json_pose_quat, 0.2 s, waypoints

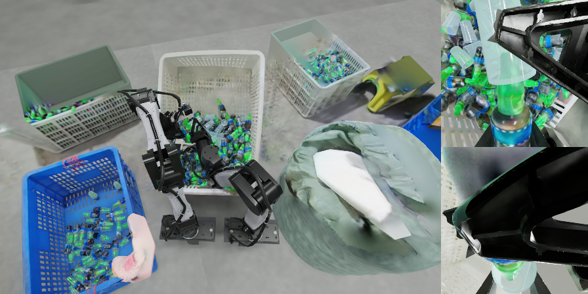R 369 114 549, 94 31 15, -24 27 93, 28. L 336 180 521, 17 -49 -85, -88 -46 9, 30. Camera -173 14 1304, 50 0 -87, 4 -100 2
{"right": {"position": [0.369, 0.114, 0.549], "rotation": [0.541, 0.290, 0.583, 0.532], "gripper": 0.028}, "left": {"position": [0.336, 0.180, 0.521], "rotation": [0.176, 0.830, -0.488, 0.204], "gripper": 0.030}}

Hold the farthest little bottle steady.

{"right": {"position": [0.361, 0.122, 0.537], "rotation": [0.532, 0.275, 0.601, 0.530], "gripper": 0.000}, "left": {"position": [0.336, 0.177, 0.521], "rotation": [0.181, 0.826, -0.491, 0.208], "gripper": 0.000}}
